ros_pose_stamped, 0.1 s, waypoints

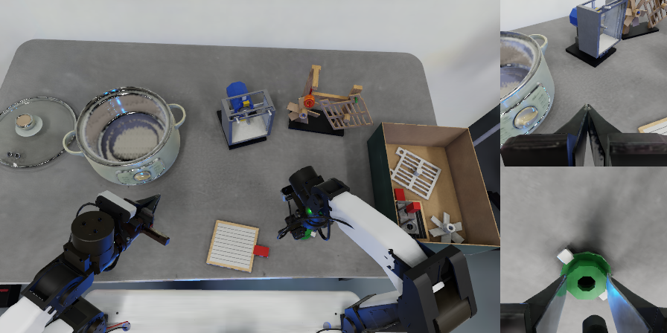R 228 -195 25, -2 -1 -100, 40 -92 0, 36. L 251 156 175, 78 -43 -45, -49 -87 0, 0. Camera 15 -4 852, 42 -6 -90, -1 -100 6
right_pose: {position: {x: 0.2276, y: -0.1947, z: 0.0252}, orientation: {x: 0.979, y: 0.206, z: -0.012, w: 0.002}}
right_gripper: {position: 0.0358}
left_pose: {position: {x: 0.2511, y: 0.1564, z: 0.1752}, orientation: {x: 0.825, y: -0.215, z: 0.506, w: 0.130}}
left_gripper: {position: 0.0000}

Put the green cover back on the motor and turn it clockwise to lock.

right_pose: {position: {x: 0.2297, y: -0.1938, z: 0.0466}, orientation: {x: 0.979, y: 0.204, z: -0.011, w: 0.003}}
right_gripper: {position: 0.0000}
left_pose: {position: {x: 0.2513, y: 0.1566, z: 0.1756}, orientation: {x: 0.826, y: -0.217, z: 0.502, w: 0.133}}
